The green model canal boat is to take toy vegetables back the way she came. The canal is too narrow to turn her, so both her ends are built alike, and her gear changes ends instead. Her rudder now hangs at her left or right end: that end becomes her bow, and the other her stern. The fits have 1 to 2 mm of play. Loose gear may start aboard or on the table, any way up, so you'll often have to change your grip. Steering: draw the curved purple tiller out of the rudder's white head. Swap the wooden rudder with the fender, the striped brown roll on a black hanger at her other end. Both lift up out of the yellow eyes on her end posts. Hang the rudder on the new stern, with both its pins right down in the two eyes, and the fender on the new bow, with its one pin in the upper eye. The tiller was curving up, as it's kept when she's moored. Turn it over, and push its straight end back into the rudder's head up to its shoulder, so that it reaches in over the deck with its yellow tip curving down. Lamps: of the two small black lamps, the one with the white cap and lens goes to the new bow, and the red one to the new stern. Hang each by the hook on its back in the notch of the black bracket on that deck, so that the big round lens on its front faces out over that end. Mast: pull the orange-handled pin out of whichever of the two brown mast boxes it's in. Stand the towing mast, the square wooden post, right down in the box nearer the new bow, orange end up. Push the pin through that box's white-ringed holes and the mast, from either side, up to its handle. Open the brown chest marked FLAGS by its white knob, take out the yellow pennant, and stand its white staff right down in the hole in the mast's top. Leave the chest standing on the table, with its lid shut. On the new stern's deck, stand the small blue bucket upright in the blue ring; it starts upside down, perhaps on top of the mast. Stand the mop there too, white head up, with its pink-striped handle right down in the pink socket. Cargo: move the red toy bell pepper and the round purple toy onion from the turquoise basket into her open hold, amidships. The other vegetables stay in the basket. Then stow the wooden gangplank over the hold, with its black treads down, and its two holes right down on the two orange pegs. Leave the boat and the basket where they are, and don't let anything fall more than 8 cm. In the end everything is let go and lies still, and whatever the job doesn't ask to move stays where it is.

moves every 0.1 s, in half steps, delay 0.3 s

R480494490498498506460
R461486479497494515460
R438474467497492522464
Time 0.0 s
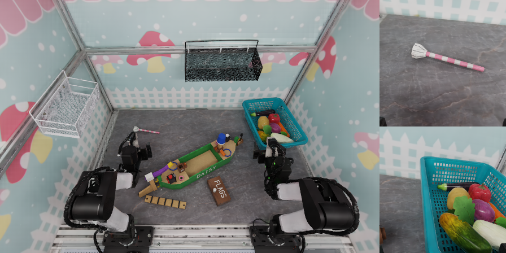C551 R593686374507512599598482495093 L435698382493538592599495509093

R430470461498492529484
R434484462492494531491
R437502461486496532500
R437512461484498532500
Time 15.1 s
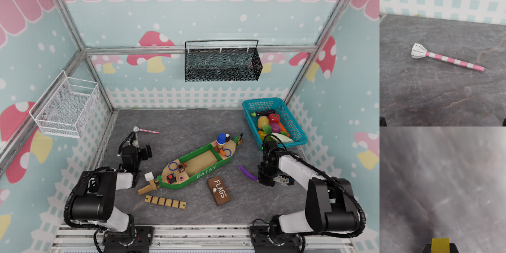C551 R586717336499600506471505404012 L435698382493538592599495509093

R501530462487500501490
R500528464487498501490
R499524461487498501490
R501518462487500501490
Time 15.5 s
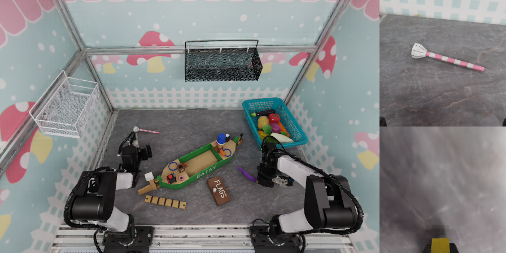C551 R586719336499600506471505404012 L435698382493538592599495509093

R501516462487500501490
R500516460486500500490
R500514460486500500490
R500512464487500498490
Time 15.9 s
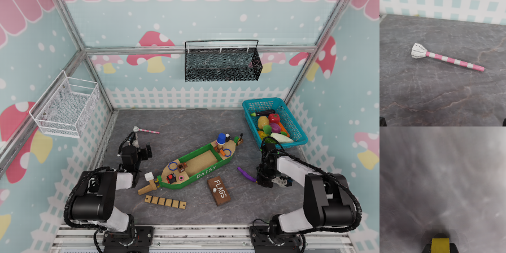C551 R586721337498600507471506404012 L435698382493538592599495509093

R500506474490500501490
R501506477491500499490
R501506477491500499490
R501504477491500499490
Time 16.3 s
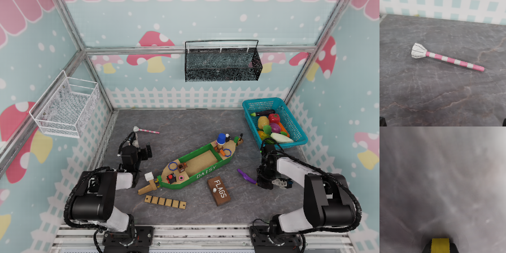C551 R586722335498600505471504404012 L435698382493538592599495509093

R501504477491500499490
R501504477491500499490
R501504479491500499490
R501504479491500499490
R500504481493500500490
R500504481493500500490
R501504484493500500490
R501504484493500500490
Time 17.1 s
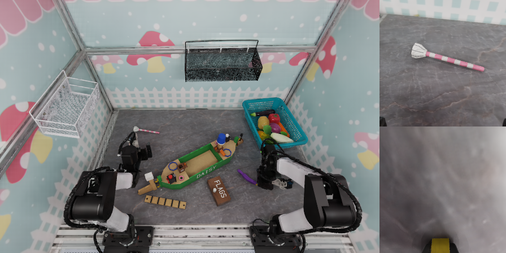C551 R586722334498600504471504404012 L435698382493538592599495509093

R500504486493500500490
R500504486493500500490
R500504486493500500490
R500504488493500500490
R499504490
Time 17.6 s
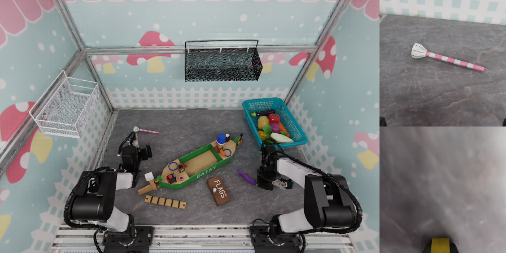C551 R586722334498600504471503404012 L435698382493538592599495509093

R500504493
R499504494
R501504496
R501504496
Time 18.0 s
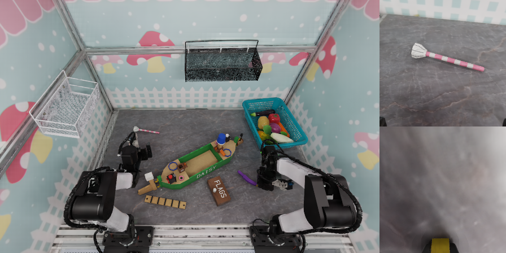C551 R586722333498600502471502404012 L435698382493538592599495509093

R501504496
R501504496
R501504496
R499504497
R499504497
R499504497
R499504497
R499502497498500499516 L499500490494496494460
R500500500500500500516 L500498481492494487460
R502500501500500500513 L497496467484488477465
R502498516506500499500 L495494456480482468486
R502498516506500499500 L494502446472478463493
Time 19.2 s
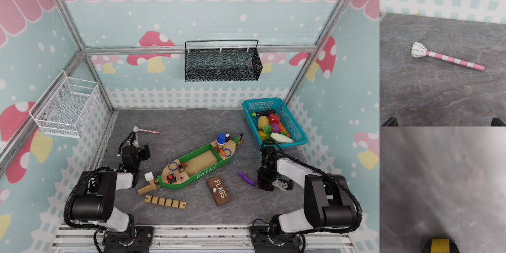C551 R586722330498600499471498404027 L435699381493540592599494510054

R502498516506500499500 L493512441466476457500
R502482516506500499500 L491516437462474456500
R502468516507500500500 L494518432460474455500
R501446517508500498500 L493518426458474454500
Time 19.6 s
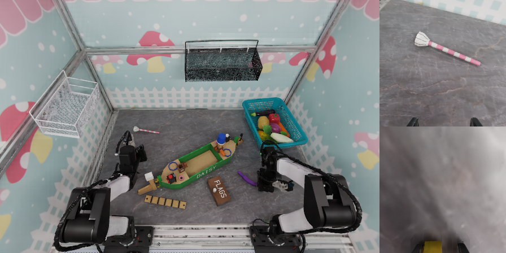C551 R586722330498600499471498404027 L435696376493546589597481517041

R500424536516498498500 L495518423458474454500
R492406574524490492500 L497516424460474455500
R485402600528482487500 L499516428462476456500
R484416597526480486500 L502516439466482464500
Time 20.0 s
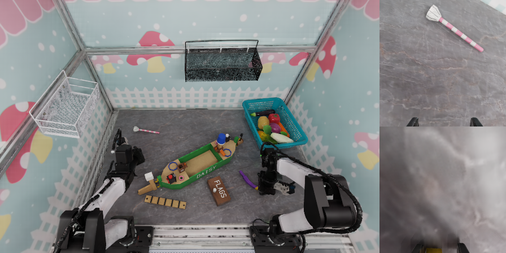C551 R586721325498600490471490405027 L434695367494559580588466532041

R483428596523478484500 L502512442469482468500
R484432597520474480500 L504510443470484469500
R480428608523470479500 L504504443473484468500
R475424615526468479500 L502500442473482468500
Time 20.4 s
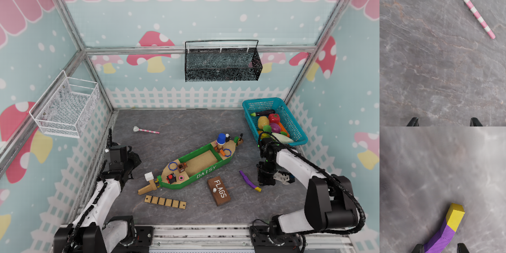C551 R583709332502600493478494403027 L433696359498571570576456547041

R474424614526468479500 L505500441471482467500
R474426610526470479500 L505500441473484468500
R473428611526468479500 L506502439471484467500
R471430610524468478500 L508502436470484466500
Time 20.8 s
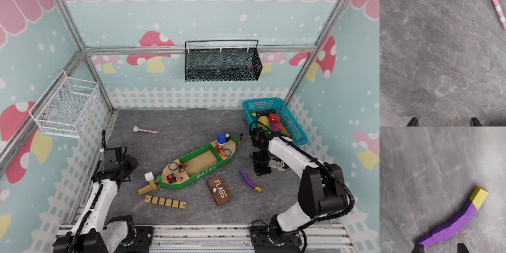C551 R580702343512599494492495400027 L432696353503578562565451558041

R472434606525468480500 L510500440471486467500
R468436608525468480500 L511500436471484464500
R467434610526466479500 L513500429469484463500
R471440600526470481500 L514500438471486467500
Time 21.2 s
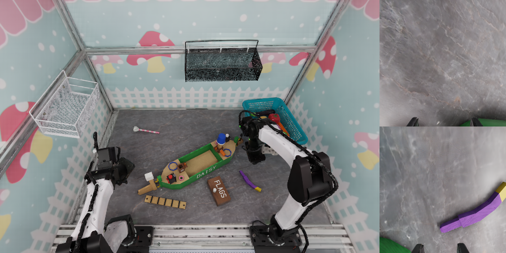C551 R575695356523597499510496401027 L430696345510584553551450570041

R469444599526468481500 L519498434469486463500
R469444599525468480500 L519498427467484459500
R465444606526466481500 L519498419464480453500
R463446605526466481500 L526498417462480449500
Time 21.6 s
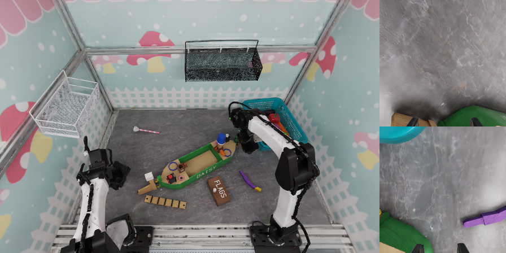C551 R571691365530595503523496403027 L429695339517587547539451578041

R469448592525470483500 L534494422463482447500
R471446589525472483500 L540490428464482445500
R478452581526476486500 L544484440467480445500
R481458576527480489500 L547482450467478445500
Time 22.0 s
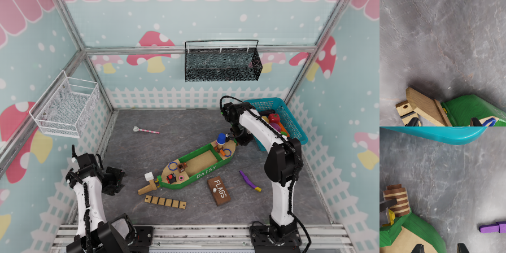C551 R567688377539592510539493408027 L427695330528588537515458589041

R492468564526486493500 L553480463468478446500
R498474558527492499500 L554478473468474446500
R495470552528496501500 L554478480468470446500
R495470552529498502500 L549478487467468448500
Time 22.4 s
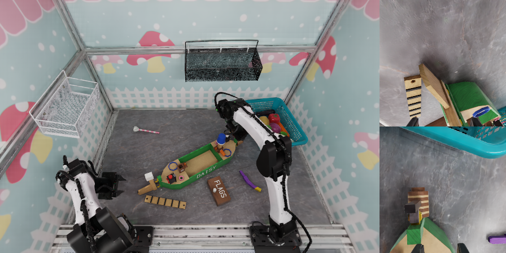C551 R565688382544589513547490412027 L429695325542585531498467594041

R492468549531498504500 L547480490467470452500
R492468549531498504500 L546478492467470455500
R492466549531498504500 L543480492470472459500
R491462551533500505500 L543480492471476460500
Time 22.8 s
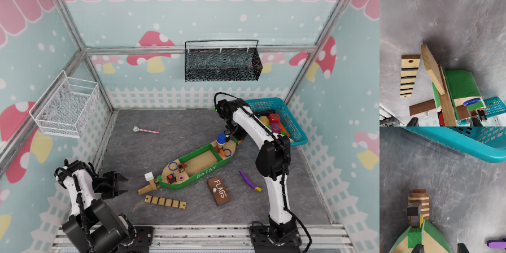C551 R566688382544589513549488413027 L432694325552581529483476596041

R491462547530500505500 L544484491474480464500
R491464539527500506500 L544486491475482465500
R490468530520500506500 L541488488479486470500
R494474517514500504500 L539494487481490474500
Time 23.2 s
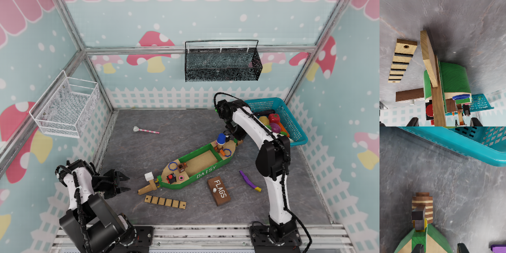C551 R566689385545588517549492413027 L435694326558576529469488594041

R496482509508500503500 L539500485484492477500
R499492502 L540504486484494480500
L534500484484494480500
L530494484485494483500
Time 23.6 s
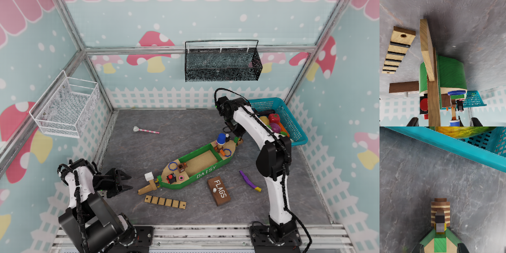C551 R565685389543587524549500413027 L436694328560574530465491593041

L525492483487494484500
L526492481487496484500
L528490480487496484500
L529490478487498484500
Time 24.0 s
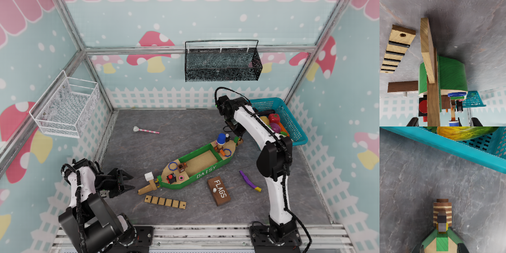C551 R565684389543587525549501413027 L438695328561573530464493593041

L526492479487498484500
R499504497 L520492480487498487500
L515494484490498489500
L510496488493500493500
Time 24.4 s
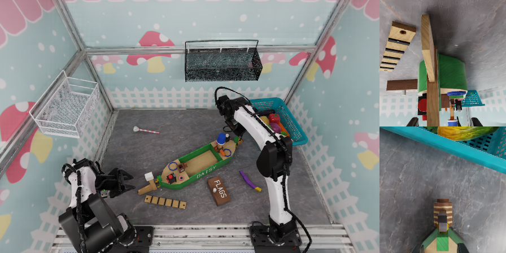C551 R565684389543587525549501413027 L439695328562573529463494593041

L504498493
hold
hold
hold
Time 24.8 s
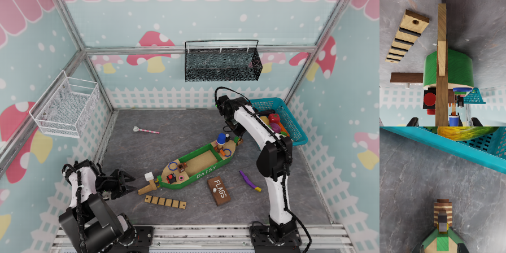C551 R565684389543587525549501413027 L441694326566570526462501593041

L496502502
L496502502
hold
hold
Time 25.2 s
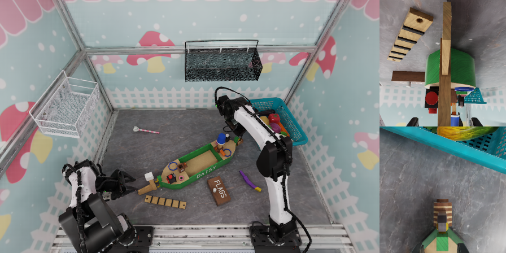C551 R565684389543587525549501413027 L442694325566570526462502593041

hold
R507518504499500502507
R516534508498500503507
R517548511
R516544515
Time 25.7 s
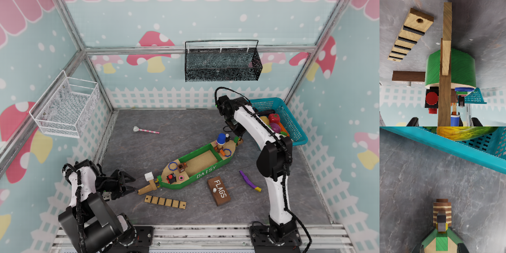C551 R565684389543587525549501413030 L442694325567570525463502593041

R506528516504498505500
R501522517506498506500
R501520513504498505500
R504518512504498505500
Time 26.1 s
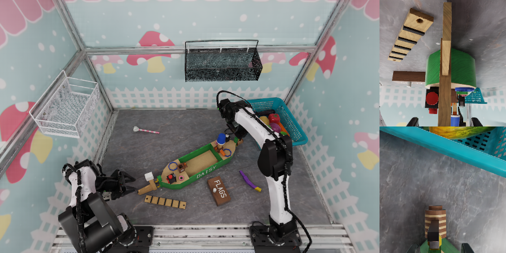C551 R568691389544587522549498413033 L442694325567570525463502593041

R503514509
R502512508
R502512508
R503516507
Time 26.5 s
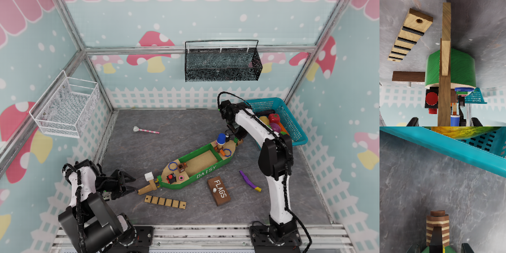C551 R569694390544587522549498413033 L441694325566570526463501593040

R505516508
R503510507
R498504506
R498502503
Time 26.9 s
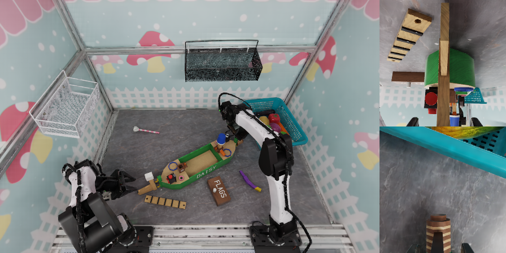C551 R570697391544587522549498413033 L441694326566570526463501593040

hold
R497502501499498504466
R497502501499500504467
R499500502501500503487
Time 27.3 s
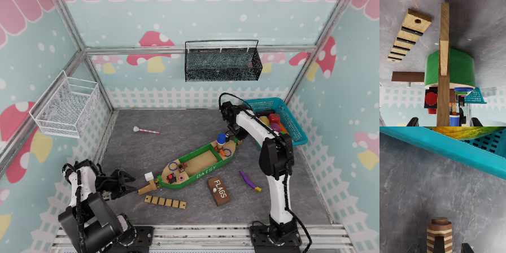C551 R570697391544587523549498413033 L441694326566570526463501593040

R500500500501500503492
R498500499501500503492
R498500499499500502492
hold
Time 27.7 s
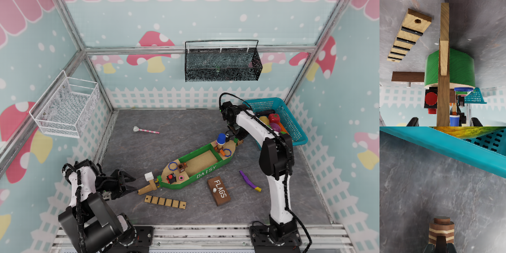C551 R570697392543587523549499413009 L441694326566570526463501593040

hold
hold
hold
hold
R498498503
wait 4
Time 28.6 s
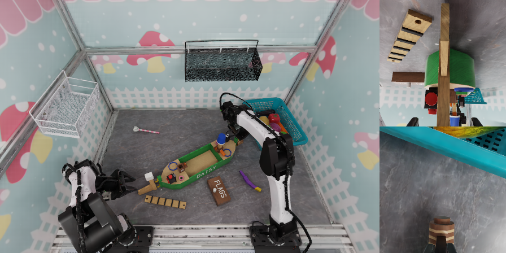C551 R570697392542588523549500413009 L441694326566570526463501593040

hold
hold
R499504502
R499504502
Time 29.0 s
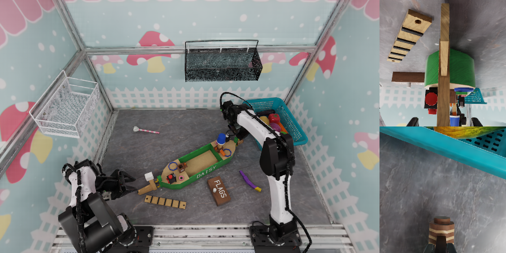C551 R570697392542588523549500413009 L441694326566570526463501593040

R501494498
R502486497
R502478497
R501476498
R506480499
R508488498
R514498497
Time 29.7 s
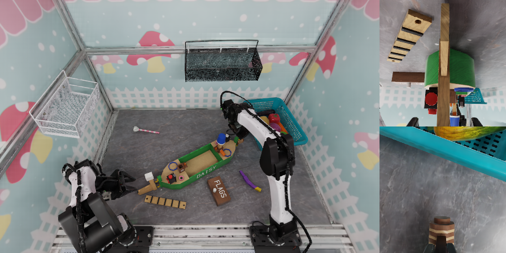C551 R570694392541588524549500413009 L441694326566570526463501593040

R517502499495500497492
R522504503
R527504506
R532502506
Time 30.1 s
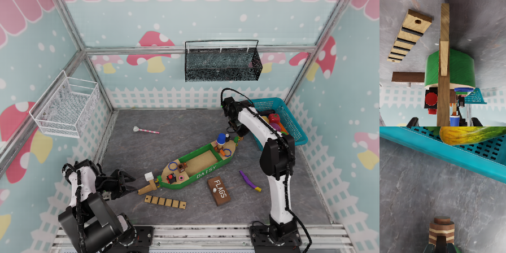C551 R570692393540588525549502413009 L441694326566570526463501593040

R532502509
R531496504496498495492
R532492499497498493492
R528484490495496492492
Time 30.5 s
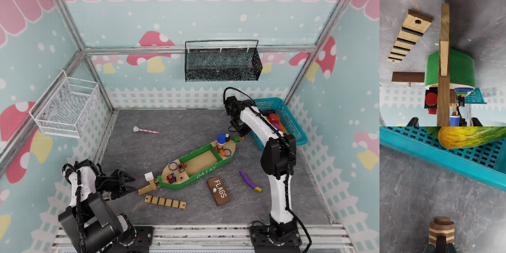C551 R572692394539589524549502413009 L441694326566570526463501593040

R522478481495494492492
R515472474495492492492
R514466468497492493492
R515460459497492493492
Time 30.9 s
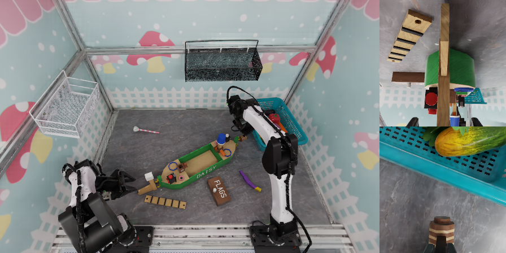C551 R576692394540589523550499414009 L441694326566570526463501593040

R517460456495492492492
R519458448493490493492
R520460444491488492492
R520450422491482492492
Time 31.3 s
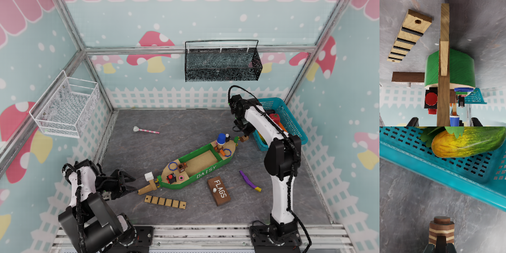C551 R577688391540589523554498416009 L441694326566570526463501593040

R515440407491478492492
R502440401493470496492
R484444404497464498492
R474458412497462501492
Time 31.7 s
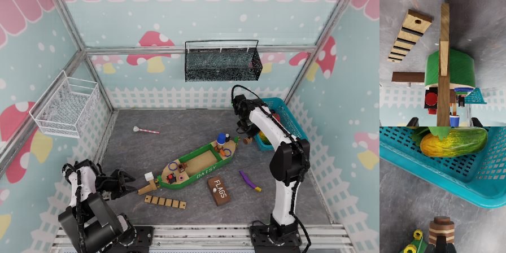C551 R579681382540589523559494419009 L441694326566570526463501593040

R459472421498460506492
R445480431503456509492
R452492449503466509492
R441492459510464514492
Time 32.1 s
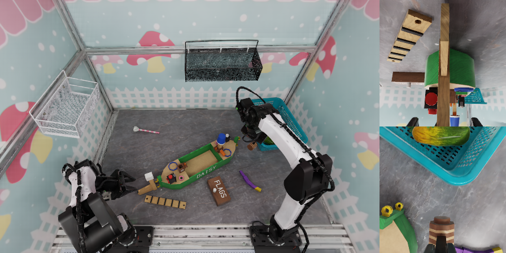C551 R577673370535589529570495429009 L441694326566570526463501593040

R433494464512460518492
R446498472510468514492
R439492472513466516492
R433490471517462518492
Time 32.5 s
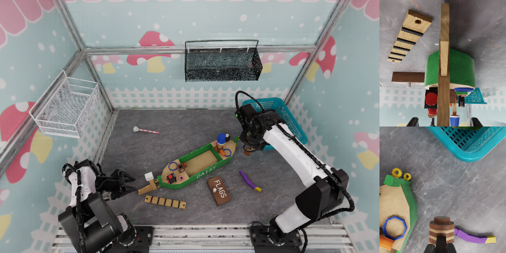C551 R570670361524590536583500443009 L441694326566570526463501593040

R422494454517454521492
R420488450520452525492
R419486452521452526492
R418490454521450526492
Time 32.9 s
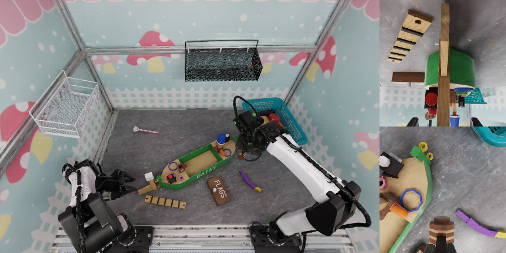C551 R561669355510590543591509460009 L441694326566570526463501593040

R414502453520450520492
R414508453517450518492
R428508468515462514492
R431520474512468508492
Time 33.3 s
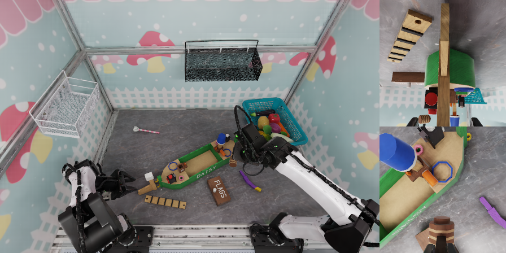C551 R550668345489586550596522484009 L441694326566570526463501593040

R430532476509470501492
R421544470508468495492
R442534483507478497492
R448544485507482493492
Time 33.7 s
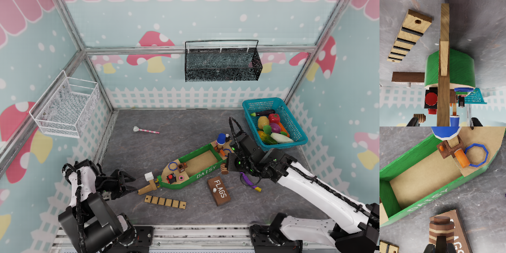C551 R540670338475583549596526505009 L441694326566570526463501593040

R450550484509484489492
R443562475508480484492
R444570473509480482492
R448570473510482480492
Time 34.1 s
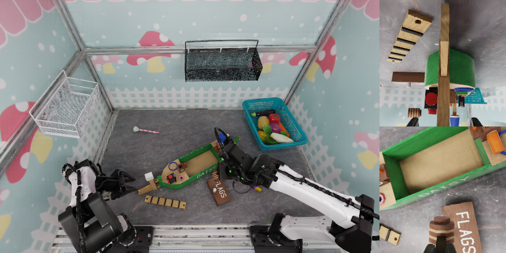C551 R530677332471585545596521520009 L441694326566570526463501593040

R459558478510486485492
R461558475513486484492
R467556474513486484492
R475548479512490489492
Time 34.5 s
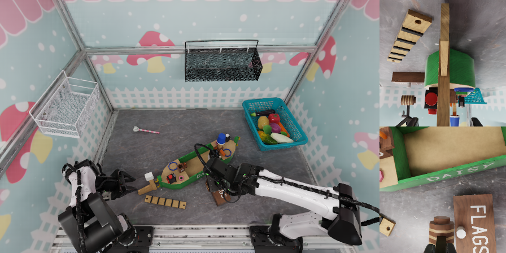C551 R523686327475588541594512531009 L441694326566570526463501593040

R483546486511494490492
R491542492512496493492
R489544491509496494492
R494534494508498495492
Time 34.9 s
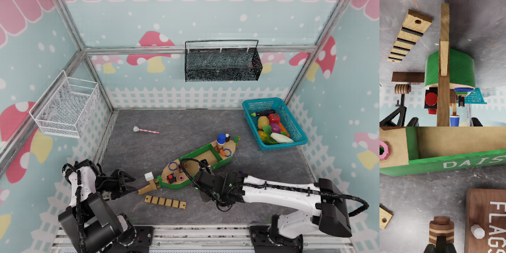C551 R517694321479589541591502541009 L441694326566570526463501593040

R497530501508500498492
R499528504507502500492
R502532504507502500492
R501534503507502500492
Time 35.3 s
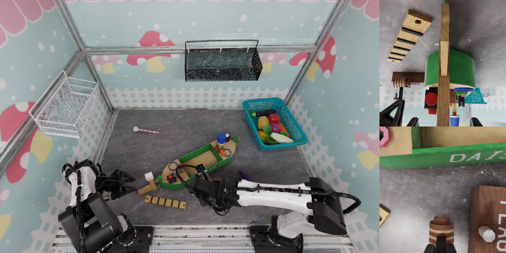C551 R516698320480589542590499543009 L441694326566570526463501593040

R501528503507502500492
R501526503507502500492
R501526503
R502526501
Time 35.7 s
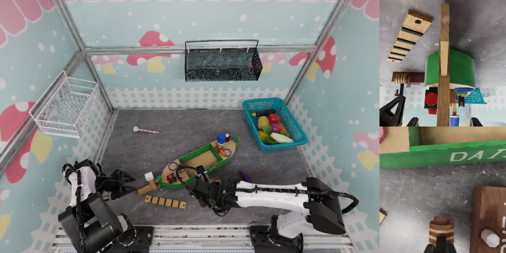C551 R516701320481588543590499543009 L441694326566570526463501593040

R503524499
R502518501
R503514502
R504514501
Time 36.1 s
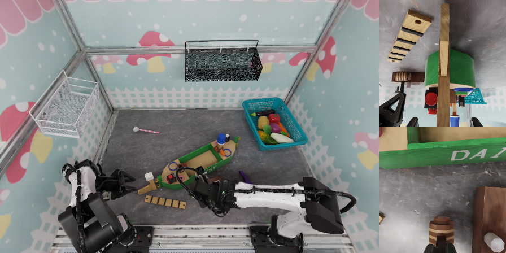C551 R516703320481588543590499543009 L441694326566570526463501593040

R506514502
R506514502
R504512501
R502506501
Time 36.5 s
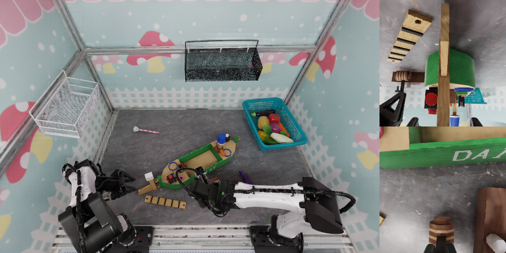C551 R515703320480588543590499543009 L441694326566570526463501593040

hold
hold
hold
hold
